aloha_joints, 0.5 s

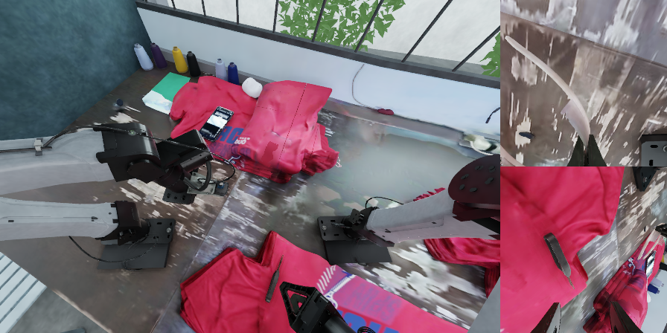R joints 145 94 70 -75 41 13, -144 -85 144, 49 46 -74, 51 53 67, 43. L joints -63 66 45 -61 -3 36, 97 151 95, 12 -9 -99, -98 16 -13, 4. Camera -85 0 563, 49 -2 -87, -2 -100 1
[-1.105, 1.149, 0.779, -1.067, -0.060, 0.635, 0.05, 2.532, 1.643, 1.214, -1.318, 0.718, 0.235, 0.47]

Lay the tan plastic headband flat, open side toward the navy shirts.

[-1.301, 1.186, 0.621, -0.857, 0.044, 0.759, 0.00, 2.532, 1.643, 1.214, -1.318, 0.718, 0.235, 0.47]
